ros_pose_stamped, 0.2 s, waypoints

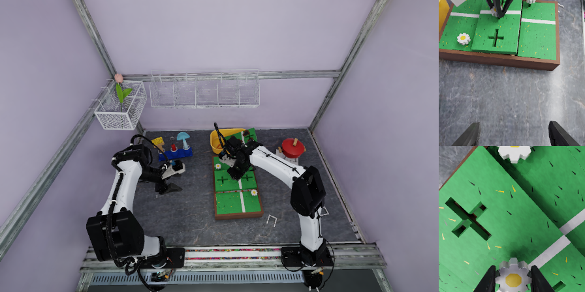R 331 -22 104, 11 15 -98, 75 -66 -2, 30. L 249 226 199, 12 -69 -71, -99 -17 0, 64. Camera -118 54 877, 64 0 -77, -1 -100 -1
right_pose: {position: {x: 0.3313, y: -0.0216, z: 0.1043}, orientation: {x: -0.908, y: -0.408, z: -0.082, w: 0.048}}
right_gripper: {position: 0.0296}
left_pose: {position: {x: 0.2488, y: 0.2260, z: 0.1990}, orientation: {x: 0.707, y: -0.597, z: 0.291, w: 0.244}}
left_gripper: {position: 0.0642}

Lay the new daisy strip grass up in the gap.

right_pose: {position: {x: 0.3313, y: -0.0214, z: 0.0912}, orientation: {x: -0.907, y: -0.404, z: -0.107, w: 0.052}}
right_gripper: {position: 0.0000}
left_pose: {position: {x: 0.2489, y: 0.2261, z: 0.1991}, orientation: {x: 0.707, y: -0.597, z: 0.291, w: 0.244}}
left_gripper: {position: 0.0655}
